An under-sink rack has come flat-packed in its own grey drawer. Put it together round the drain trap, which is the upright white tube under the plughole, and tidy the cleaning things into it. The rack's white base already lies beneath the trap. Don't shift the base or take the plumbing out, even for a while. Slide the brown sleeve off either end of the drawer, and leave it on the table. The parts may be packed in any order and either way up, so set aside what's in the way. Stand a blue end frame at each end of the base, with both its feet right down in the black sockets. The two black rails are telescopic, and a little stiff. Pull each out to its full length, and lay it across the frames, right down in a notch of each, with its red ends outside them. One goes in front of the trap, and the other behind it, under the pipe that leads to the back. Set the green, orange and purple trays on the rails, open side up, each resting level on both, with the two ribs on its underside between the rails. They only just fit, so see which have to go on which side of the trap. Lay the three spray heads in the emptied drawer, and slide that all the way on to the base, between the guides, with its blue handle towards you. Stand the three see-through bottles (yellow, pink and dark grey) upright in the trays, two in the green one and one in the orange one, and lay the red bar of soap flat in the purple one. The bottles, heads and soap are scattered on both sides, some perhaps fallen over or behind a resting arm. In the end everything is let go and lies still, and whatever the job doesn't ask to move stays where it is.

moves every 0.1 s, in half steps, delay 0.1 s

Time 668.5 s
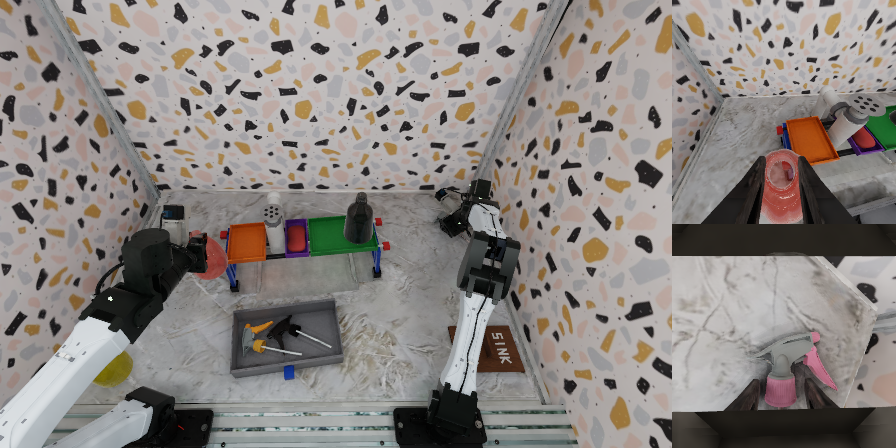C550 R599716432491585552582476553050 L426649366504539592600501495032

L524450461508484498490
R502504498 L519454477508480498490
L525460489508478498490
L550460493508482498490
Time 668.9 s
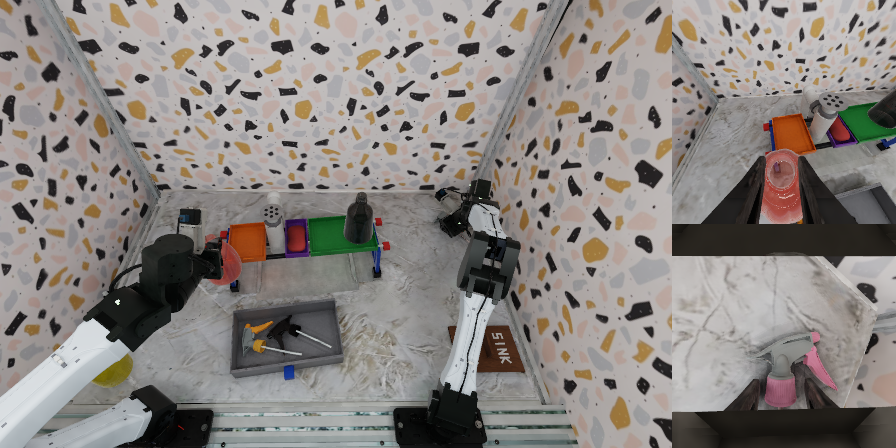C550 R599716432491585552582476553050 L436645361505539592600502494031

L536464496508484498490
L529468508508482498490
L531468518508480496490
L551468525508482496490
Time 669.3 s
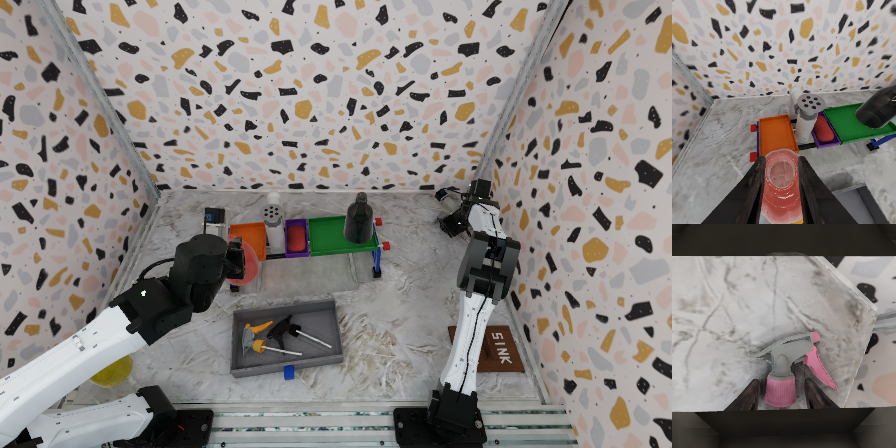C550 R599716432491585552582476553050 L447644361503539592600503495031

L541472518508486496490
L539470518510486495490
L541466522512486493490
L560462527512488493490
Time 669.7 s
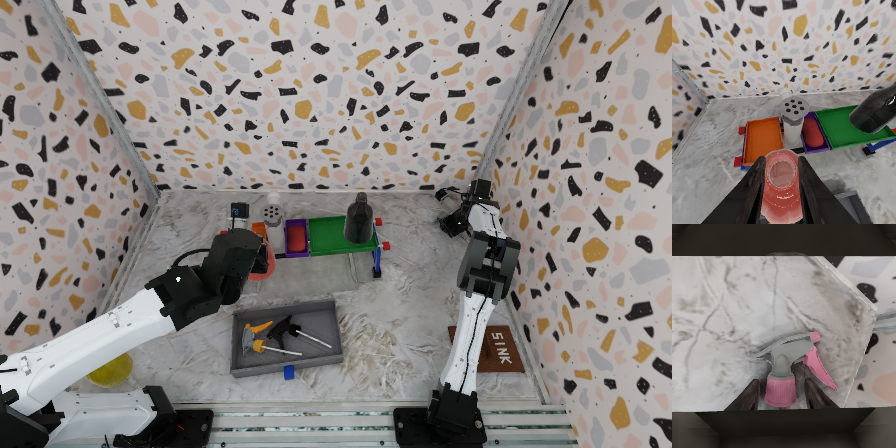C550 R599716432491585552582476553050 L458645364502540592600504496031

L545466522510488493490
L545466524510488493490
L547462525512488491490
L564464529512488493490
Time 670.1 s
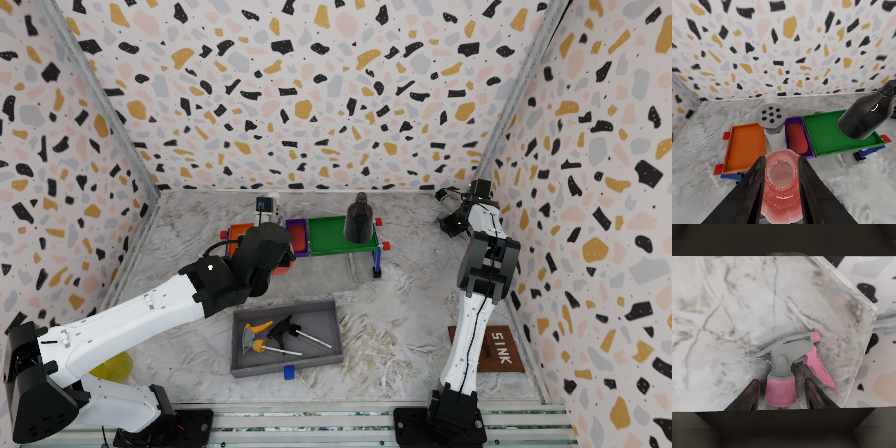C550 R599716432491585552582476553050 L469644368501540592600504497031

L545474520510490495490
L545474520508490496490
L547470523508488496490
L564466531510488493490
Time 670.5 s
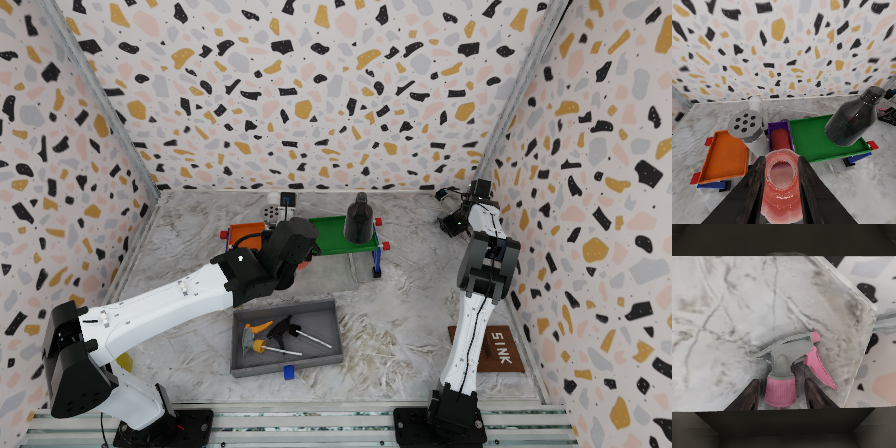C550 R599716432491585552582476553050 L480644372502539592600503497031

L545476520508490498490
L537488526506490500490
L536486536506488502490
L547482547506488500490
